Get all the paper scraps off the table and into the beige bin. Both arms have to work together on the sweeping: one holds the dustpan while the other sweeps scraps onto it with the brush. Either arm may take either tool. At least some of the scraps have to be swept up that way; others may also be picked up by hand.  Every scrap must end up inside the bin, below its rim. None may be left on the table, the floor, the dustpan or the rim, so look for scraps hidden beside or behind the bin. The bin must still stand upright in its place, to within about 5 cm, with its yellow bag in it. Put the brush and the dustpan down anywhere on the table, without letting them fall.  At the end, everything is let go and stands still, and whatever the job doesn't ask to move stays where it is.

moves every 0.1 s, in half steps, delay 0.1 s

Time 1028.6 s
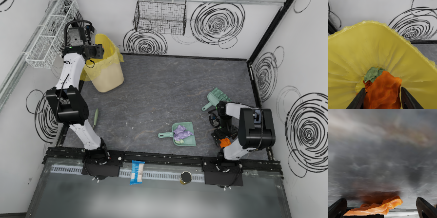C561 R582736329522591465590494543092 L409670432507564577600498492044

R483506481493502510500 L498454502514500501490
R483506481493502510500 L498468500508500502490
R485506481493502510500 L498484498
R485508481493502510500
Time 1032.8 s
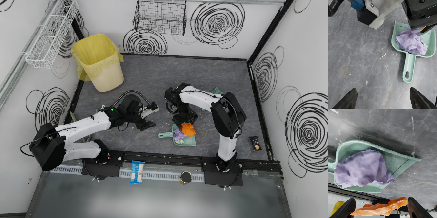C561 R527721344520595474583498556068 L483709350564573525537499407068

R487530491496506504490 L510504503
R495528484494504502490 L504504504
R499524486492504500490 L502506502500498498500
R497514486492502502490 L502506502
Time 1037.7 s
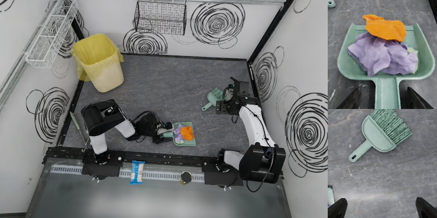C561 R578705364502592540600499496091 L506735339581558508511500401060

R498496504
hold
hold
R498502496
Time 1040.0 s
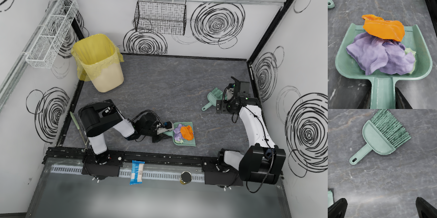C561 R578704365502591542600499496091 L506732339581558507510498401026

L441432511492484500490
L401442527492470508490
L376442543493460512490
L365426555499452512490
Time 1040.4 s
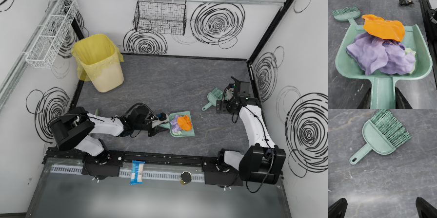C561 R578704365502591542600499496091 L496713345584551519523500403026

L363418563501448512490
L369416569501448512490
L376408577503448512490
L380404580503446512490
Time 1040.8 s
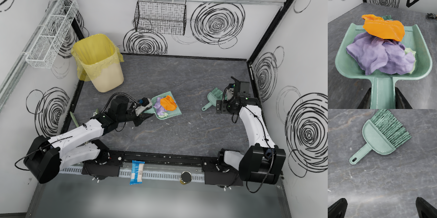C561 R578704365502591542600499496091 L479697357576549542546504412026

L382404580503446512490
L382402582501446512490
L384400584501444512490
L388402588501442510490
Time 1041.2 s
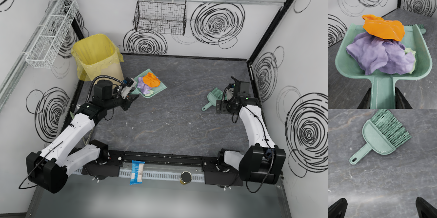C561 R578704365502591542600499496091 L461678372559548564570508429026

L390404588499442510490
L393402592500442508490
L393396596502442506490
L385404596504444506490
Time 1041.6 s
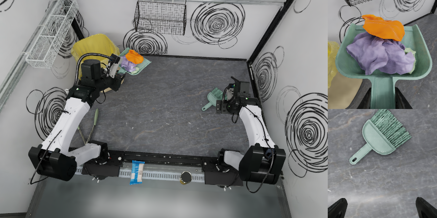C561 R578704365502591542600499496091 L445661389537549579586513451026

L375412593506444506490
L352440582505444510490
L341460570505446512490
L334488547497450522490
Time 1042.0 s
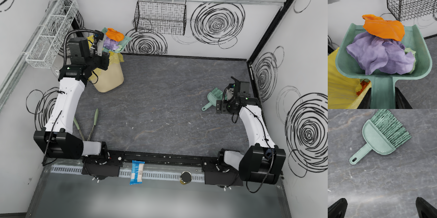C561 R578704365502591542600499496091 L422648407509548587597517480026

L335506531492454532490
L381494516487468549490
L422478508483480563490
L458456502482492575490
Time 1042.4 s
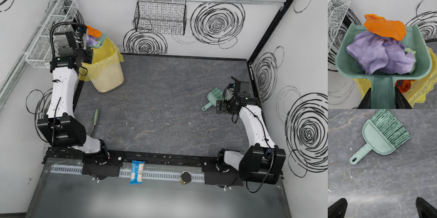C561 R578704365502591542600499496091 L402651413486553584595531496026

L476448495480498583490
L472448491477502591490
L466448494473502598490
L454446496472504606490
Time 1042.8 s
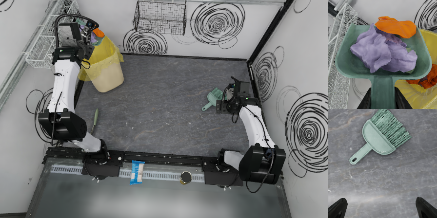C561 R578704365502591542600499496091 L401644415470551581577563489026

L452440499472506610490
L462444498472512612490
L476438503474516612490
L498452504475520603490
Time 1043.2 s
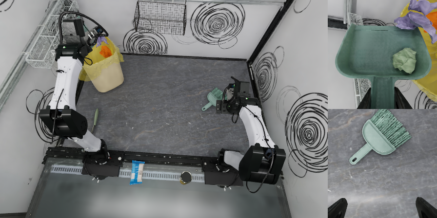C561 R578704365502591542600499496091 L397639416453544577535589471026

L512476501473524596490
L510484493480518571490
L501472486491514551490
L493452480506504530490
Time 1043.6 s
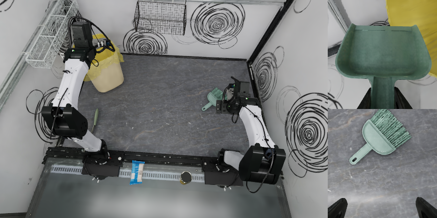C561 R578704365502591542600499496091 L399642419449537578491587452026

L493448478513500517490
L493454480515496509490
L493464480512494505490
L493470480512494503490
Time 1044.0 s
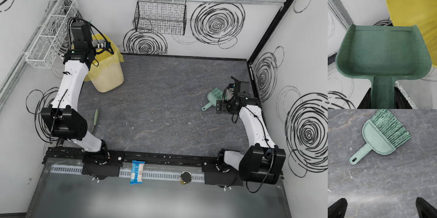C561 R578704365502591542600499496091 L399640419449533579481585452026

L493470480510494501490
L495472482510494501490
L497476488508496500490
L500488496506498500490
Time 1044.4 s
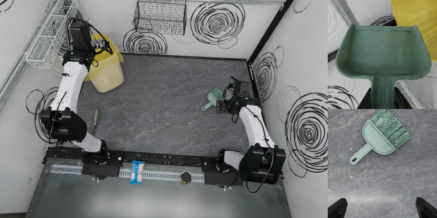C561 R578704365502591542600499496091 L398637417447530579480587454026

hold
L502504502
L502508502
L500508502
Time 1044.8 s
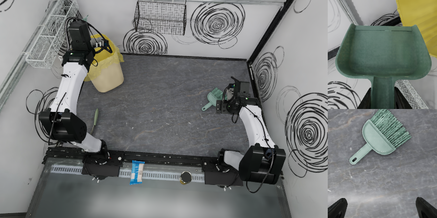C561 R578704365502591542600499496091 L398635417446528580480588456026

L500506502
hold
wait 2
L502518492495492478490
L501534480492484458490
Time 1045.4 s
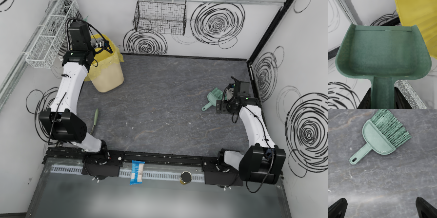C561 R578704365502591542600499496091 L398636416446528579481588456026

L497506482502472432490
L492478492516464415490
L512460501531462408490
L534464500539464406490
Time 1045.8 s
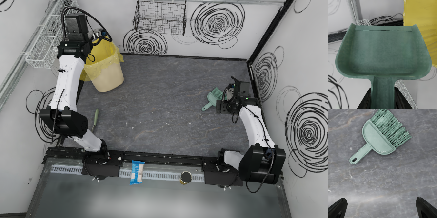C561 R578704365502591542600499496091 L398629416447537576514593465026

L579508484536470418490
L621542474532476428490
L657578468525482437490
L658580462527484441490
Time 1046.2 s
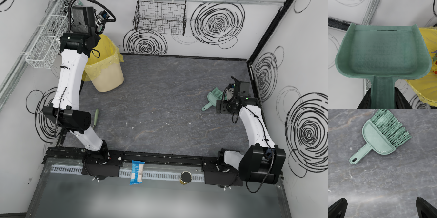C561 R578704365502591542600499496091 L413627415455541579553584487026

L646576462529482442490
L634574467531482442490
L625584477527482443490
L621598486523484443490
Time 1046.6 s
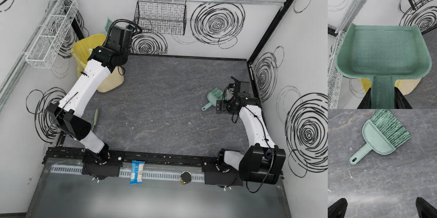C561 R578704365502591542600499496091 L442643409467545583574567493026

L612614492515486443490
L608626496509488445490
L604640503503490446490
L610654504499494448490
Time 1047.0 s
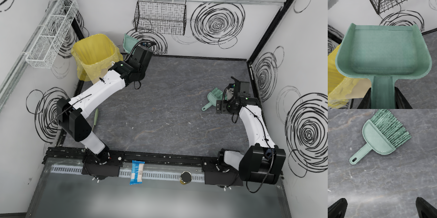C561 R578704365502591542600499496091 L464664405479549585591542499026

L612662504495496450490
L614660502495498450490
L614656502497498450490
L612656500497498452490
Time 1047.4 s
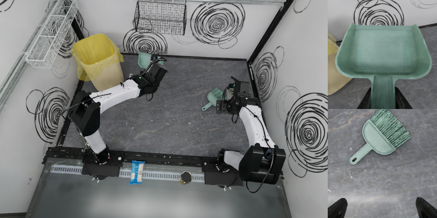C561 R578704365502591542600499496091 L481689404491555583598519498026

L606656498498498456490
L602656497496500460490
L574654494495500472490
L550650495495500482490
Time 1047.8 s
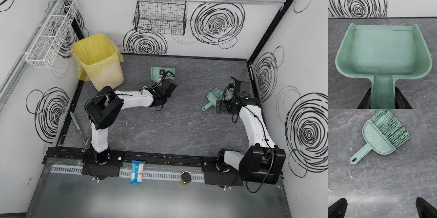C561 R578704365502591542600499496091 L495711403501557582600501498026

L518628497496498494490
L498608500496498500490
L488578503496498506490
L484558505498498508490
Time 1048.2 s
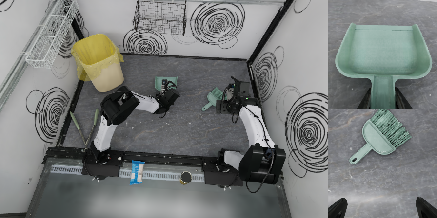C561 R578704365502591542600499496091 L498729402503559581600495499026

L484542503497498510490
L482538499497498512490
L482536497495498512490
L480536497495498514490
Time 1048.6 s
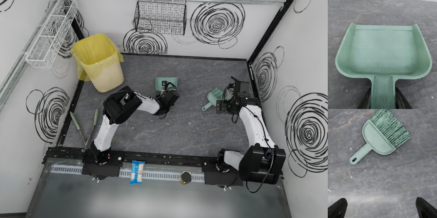C561 R578704365502591542600499496091 L499731403505557582600493499026

L478536495495498514490
L478536495493500514490
L480532495495500514490
L484520497497500512490
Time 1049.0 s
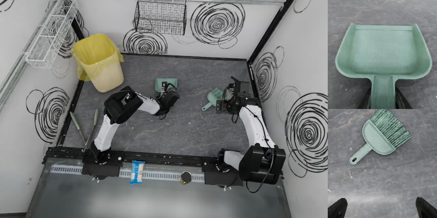C561 R578704365502591542600499496091 L499734402503559581600495499026

L488510499498500508490
L490508499498498506490
L490506499
L492506498
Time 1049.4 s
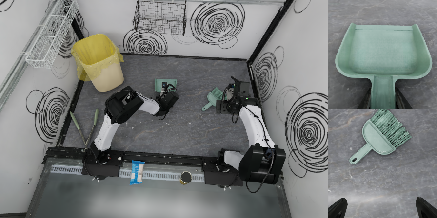C561 R578704365502591542600499496091 L498735403502559581600498500026

L496504498
L498504498
L500504498
hold
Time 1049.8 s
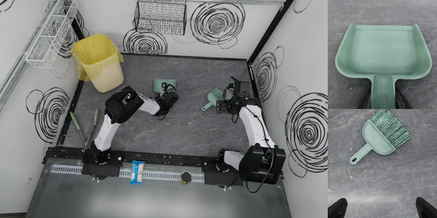C561 R578704365502591542600499496091 L497735402500559581600499500026

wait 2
L500504498498502500525
L500504498498502500525
L494506494494502504522
L489506491492502506500
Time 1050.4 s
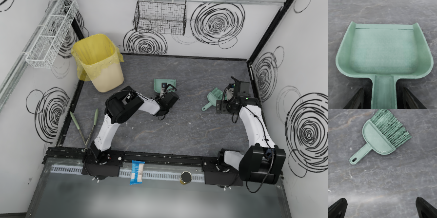C561 R578704365502591542600499496091 L497735402500559581600500500049

L491468490492502506500
L494428492494502506500
L489388521502498502500
L491350555512496493500
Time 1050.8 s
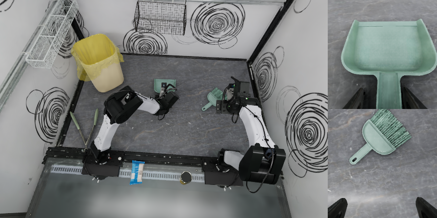C561 R578704365502591542600499496091 L495734401497562578600505500050

L474358612523486489500
L450386645526480493500
L428422662526474501500
L421452668522472507500
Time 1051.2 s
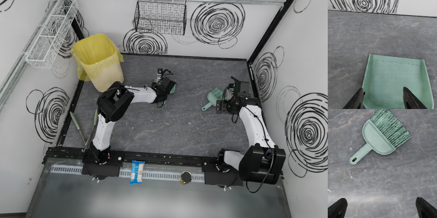C561 R578704365502591542600499496091 L488717418491556582599500511050

L428470662520474509500
L438464657522476507500
L468456622522484501500
L493452587520492497500
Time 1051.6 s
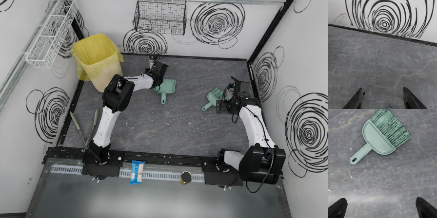C561 R578704365502591542600499496091 L475717445475549584596502527050

L506458544514498497500
L519466519510502499500
L517470509508502500500
L516472507508502500500
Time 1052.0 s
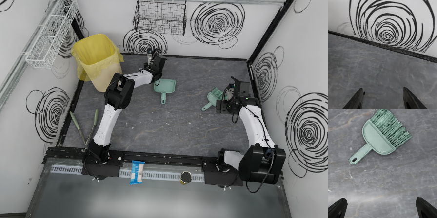C561 R578704365502591542600499496091 L473715452473546585595500531050

L516472507508502500500
L516472507508502500500
L514474505508502498500
L510480503506502498500
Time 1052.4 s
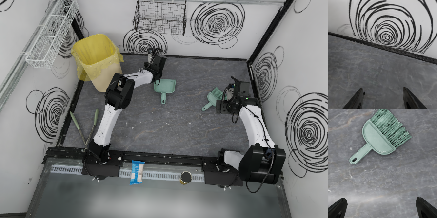C561 R578704365502591542600499496091 L474713453473545585595501530050

L506488502
L502488504
L500488504
L500490502
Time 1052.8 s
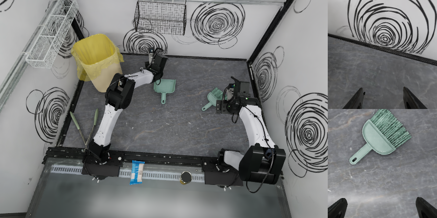C561 R578704365502591542600499496091 L475713453473544586596500529050

L500492502
L500494502
L500494500
L500494500
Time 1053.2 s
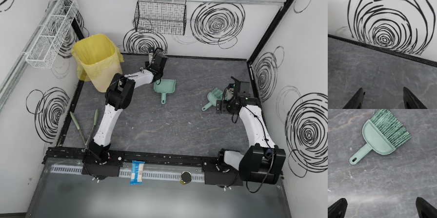C561 R578704365502591542600499496091 L475712453474543586596499529050

L500496500
L498496500
L500496500
L500496500
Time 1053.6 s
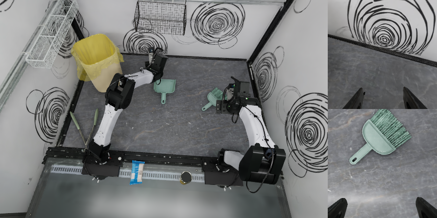C561 R578704365502591542600499496091 L475712453474543586596499529050

L500496500
L500496500
L498496500
L500496500
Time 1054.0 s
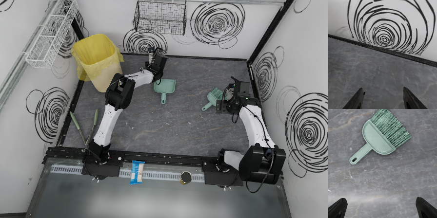C561 R578704365502591542600499496091 L475712453474543586596499529050

L500496500
L500496500
hold
hold
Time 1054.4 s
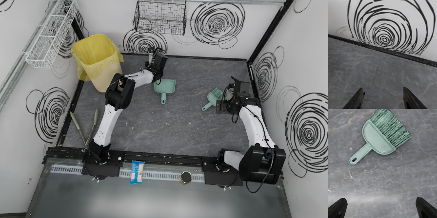C561 R578704365502591542600499496091 L475712453474543586596499529050

L500496500
done
